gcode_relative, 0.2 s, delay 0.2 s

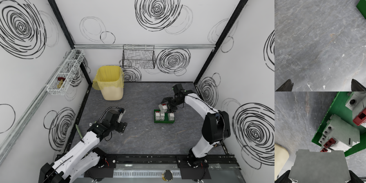R 345 -150 132, 14 50 -86, -90 -29 -32, 72. L 222 176 135, 55 -32 -77, -49 -87 1, 81. Camera -130 64 888, 65 0 -76, 0 -100 0

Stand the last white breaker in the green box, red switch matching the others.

T1 G91 G1 X-3.0 Y-5.5 Z-2.7 A-1.4 B2.8 C-3.2 S31.1
T2 G91 G1 X0.0 Y0.0 Z0.0 A0.0 B0.0 C0.0 S80.5
